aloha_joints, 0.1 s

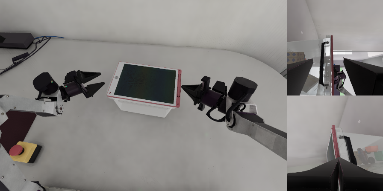R joints -2 99 49 24 -50 69, 427 -171 188, 60 75 -29, -18 -23 -96, 0. L joints 6 121 50 69 65 -89, 445 180 174, 52 -85 0, 0 0 100, 61. Camera 107 -37 635, 51 5 -86, 9 -100 0
[0.111, 2.106, 0.880, 1.206, 1.141, -1.553, 0.69, -0.038, 1.735, 0.857, 0.426, -0.868, 1.201, 0.00]

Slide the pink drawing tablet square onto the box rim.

[0.111, 2.106, 0.880, 1.206, 1.141, -1.553, 0.67, -0.022, 1.742, 0.871, 0.418, -0.866, 1.202, 0.00]
